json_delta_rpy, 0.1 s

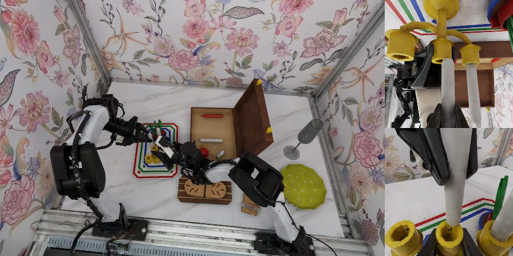R 295 214 97, 34 92 -19, 94 -34 0, 26. L 304 234 173, 7 -75 -66, 100 7 2, 14. Camera -101 41 899, 54 4 -84, 9 -100 2

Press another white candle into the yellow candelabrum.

{"right": {"grip": 0.13}, "left": {"position": {"x": 0.0, "y": -0.3, "z": -0.4}, "grip": 0.00}}
